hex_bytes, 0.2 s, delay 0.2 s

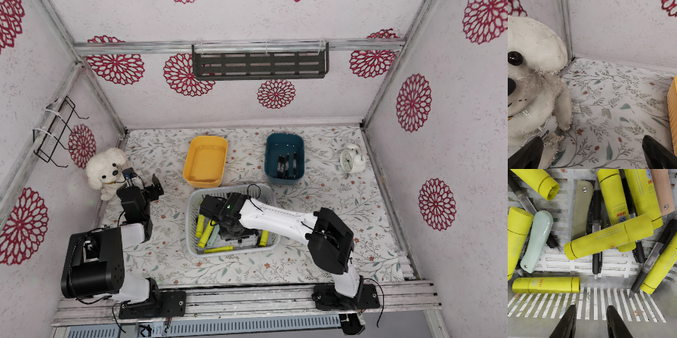R -51 851 309, -3 99 13, 99 1 15, 29. L -402 821 493, -31 30 90, 94 -1 33, 92. Camera 951, 1 83 55, 100 -1 0

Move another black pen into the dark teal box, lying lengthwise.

7E48118C47F87FC7FEABC800800800800800800000
